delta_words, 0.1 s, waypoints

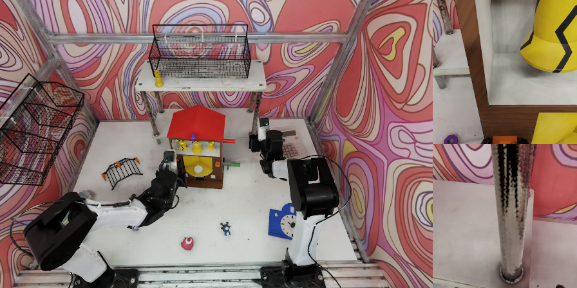R 175 743 660, -18 30 94, 98 -1 19, 58. L -155 716 486, 7 25 97, 100 0 -7, 16. Camera 873, 0 78 63, 100 1 0

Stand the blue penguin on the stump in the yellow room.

R tipaway 0 open 1 L right 7 down 1 near 16 tipnear 1 ccw 1 close 15
